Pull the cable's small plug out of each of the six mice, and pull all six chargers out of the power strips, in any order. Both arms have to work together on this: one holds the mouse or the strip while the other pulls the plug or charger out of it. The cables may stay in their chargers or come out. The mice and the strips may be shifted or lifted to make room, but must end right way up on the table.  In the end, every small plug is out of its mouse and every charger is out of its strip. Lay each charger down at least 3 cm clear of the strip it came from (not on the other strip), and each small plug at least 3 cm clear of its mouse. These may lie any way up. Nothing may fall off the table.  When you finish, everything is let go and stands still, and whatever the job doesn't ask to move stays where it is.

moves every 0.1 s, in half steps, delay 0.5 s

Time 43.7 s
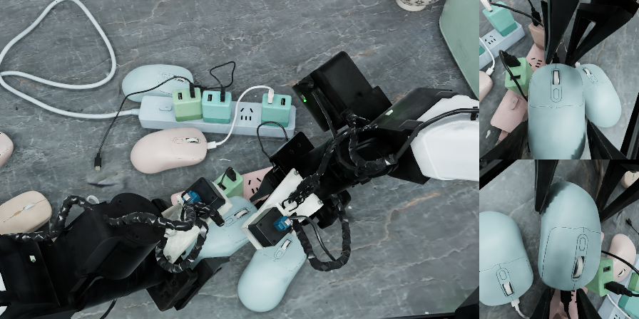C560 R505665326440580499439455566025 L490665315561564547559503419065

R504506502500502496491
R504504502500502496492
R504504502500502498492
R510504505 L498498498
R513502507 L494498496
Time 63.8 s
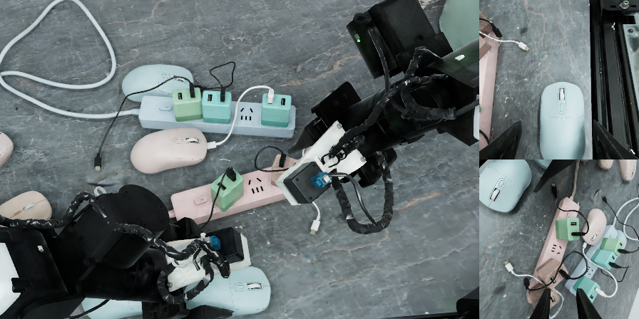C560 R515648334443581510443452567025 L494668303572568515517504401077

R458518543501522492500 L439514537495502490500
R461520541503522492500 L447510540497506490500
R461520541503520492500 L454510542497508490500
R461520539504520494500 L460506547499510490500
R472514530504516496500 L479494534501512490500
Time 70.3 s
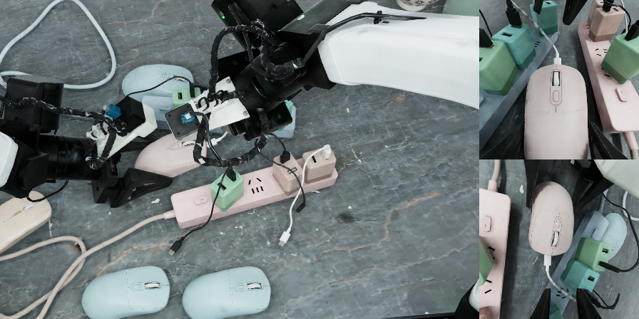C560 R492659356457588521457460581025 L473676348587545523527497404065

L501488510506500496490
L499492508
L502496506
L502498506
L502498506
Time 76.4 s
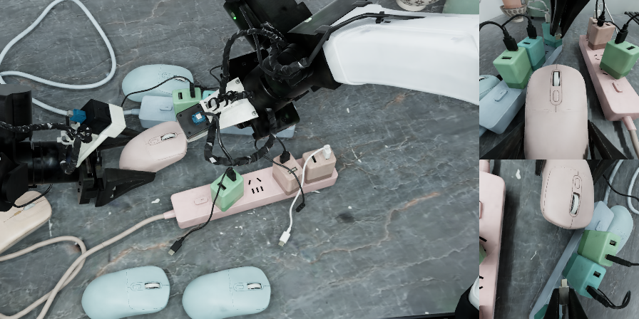C560 R495662358457588521457460581008 L467674349591533526527501404065

R480570498502502448493 L418516475487480539490
R502574498500506454493 L432518478489484531490
R506576496504508456493 L440524477485484535490
R504572496509508459493 L444526475481484539490
R496566500515506457493 L451524480483484539490
R498564496518504453493 L461526489485484535490
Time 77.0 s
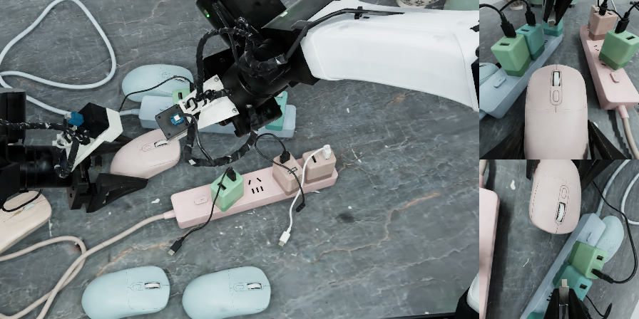C560 R488661358462589523452459577008 L463675347587542528531500405065

R514546501513506463493 L474524494488490525490
R523530508508508473493 L482514499493492515490
R529522508503508482493 L484510499495494512490
R526522504501506486493 L484510499495494512490
R524510500499506486519 L484494499493494511514
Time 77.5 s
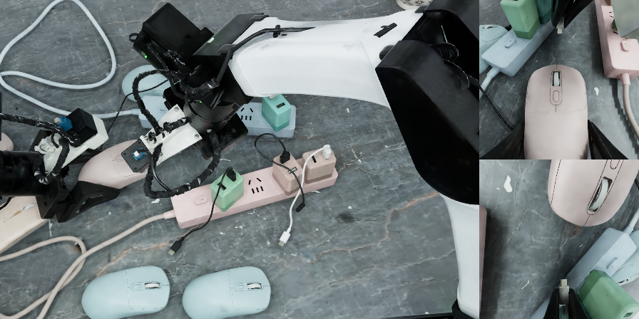C560 R482672356482595527442467575008 L453678344573560532540500408065

R524494498499506488519 L484478499493494509513
R521462494497508492515 L486448501495494508512
R517438491494508496500 L492422503
R515414483489514507500 L497398518500502504500
R516400475486520519500 L498390526496506504500
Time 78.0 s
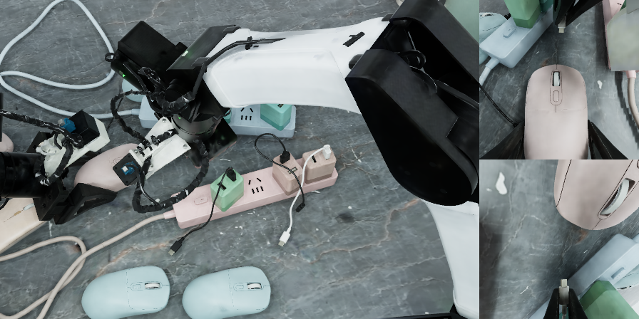C560 R482674357490594532440469574009 L452679344570564532541501409065

R519412485482522525500 L500420544492512505500
R520432502480524526500 L502452550487518507500
R519458516480522522500 L502484544485518507500
R522464530478522520500 L506504547483522507500
R517456537476520522500 L510506553487524507500
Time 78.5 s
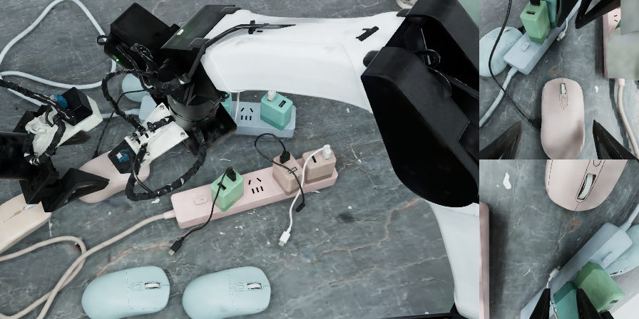C560 R482665356491595530443470577025 L450667346567567533542502409077

R511450543478518522500 L511504559492524505500
R512472545476518522500 L519510560496526504500
R515504539470518518500 L526516556496530504500
R514528529467514513500 L528518550496528504500
R514538529467514513500 L530520547498528500500
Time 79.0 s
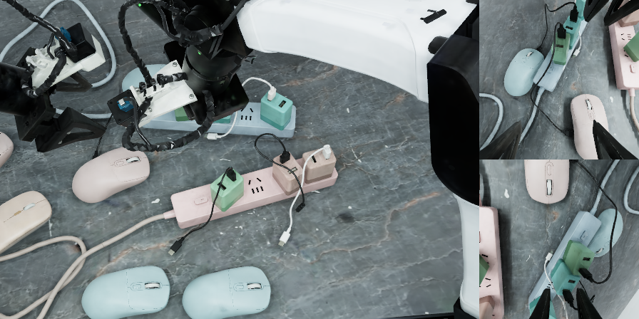C560 R484652359479595524458469586025 L451658360566571524534500406077

R510536525471514514500 L527520536498526498500
R506532521473512514500 L525518532498524496500
R505530518477512514500 L524516526498522496500
R503526510481508511500 L521508512496516494500
R503526510481508511500 L518508503496516494500
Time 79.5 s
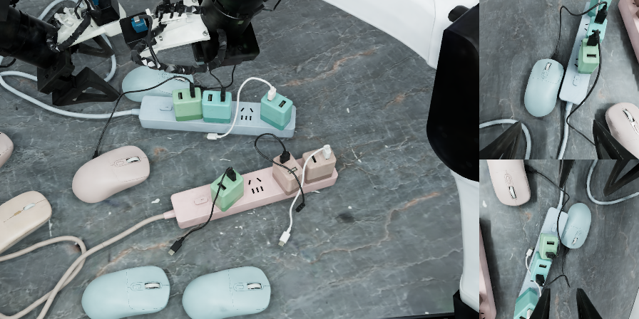C560 R486645370467593518474472592025 L455662376567574513518501402077

R501528514483508511500 L516508499496516494500
R501530516483510511500 L516510503496516494500
R503530518485510511500 L516512501495514494500
R501526518485508511500 L514510499495514494500
R501526518487508511500 L514508497495514494500
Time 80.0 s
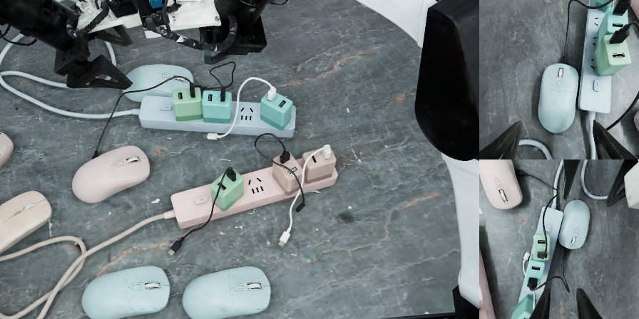C560 R488648375461591511482481596025 L458666384566575506506503400077

R501528518487508511500 L514508497495514494500
R501524514487506509500 L512506495495512492500
R501522508490504505500 L511502491495508492500
R500520504492504503500 L511500489493504491500
R500516502492504503500 L511496491495502492500
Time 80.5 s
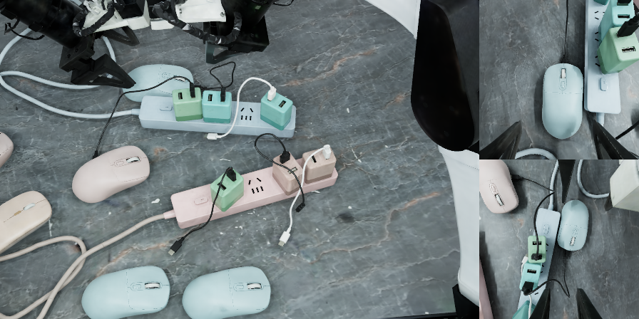C560 R488650377457590507487486598025 L459669386566575502499503400077

R500516502494502504500 L511496491495502492500
R500516502494502504500 L509496491495502494500
R502516502494502502500 L509498493495502494500
R504514502 L506500495496502496500
R504510500 L504500498
